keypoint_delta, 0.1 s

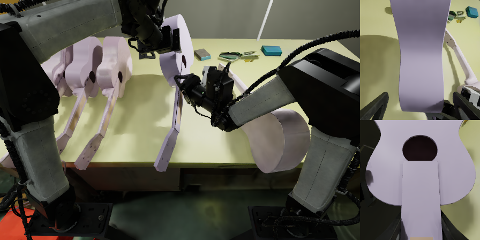R -2 384 499, -63 11 77, 34 93 15, 45. L -47 298 551, 33 76 56, 94 -30 -15, 93. Camera 549, 0 77 64, 100 0 0

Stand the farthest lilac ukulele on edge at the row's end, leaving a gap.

R500500500515542507485458493 L509523520508489501502499503
